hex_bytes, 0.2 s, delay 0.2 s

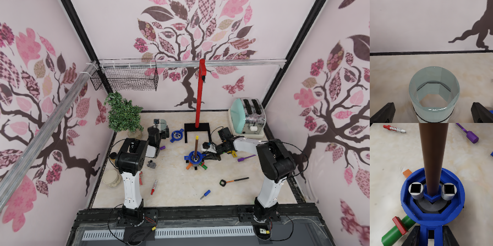R 110 826 432, -79 61 -7, -9 0 100, 24. L -177 804 642, 4 27 96, 100 1 -4, 87. Camera 894, -1 76 65, 100 1 0

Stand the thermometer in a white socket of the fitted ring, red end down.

808803801800800800FFF800800800800800800000
